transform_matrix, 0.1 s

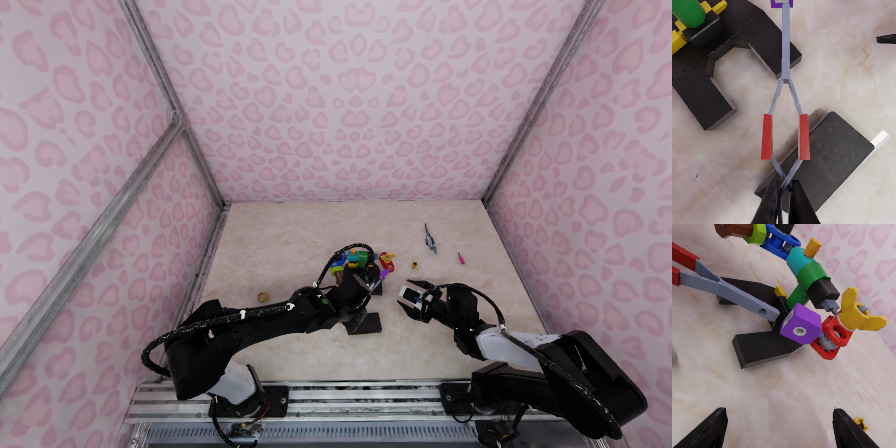R 271 -143 81, 68 62 -40, 72 -47 50, 68. L 218 19 85, 41 -35 -84, -67 -74 -2, 10. Camera -133 67 872, 66 0 -75, -1 -100 -1
right matrix: -0.121 0.725 0.678 0.271 0.633 -0.470 0.615 -0.143 0.765 0.504 -0.402 0.081; gripper: 0.068
left matrix: 0.616 -0.674 0.408 0.218 -0.578 -0.739 -0.347 0.019 0.536 -0.022 -0.844 0.085; gripper: 0.010

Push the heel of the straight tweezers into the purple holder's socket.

right matrix: -0.117 0.724 0.680 0.271 0.636 -0.471 0.611 -0.144 0.763 0.504 -0.405 0.080; gripper: 0.067
left matrix: 0.617 -0.666 0.418 0.219 -0.567 -0.745 -0.350 0.020 0.545 -0.021 -0.838 0.083; gripper: 0.000
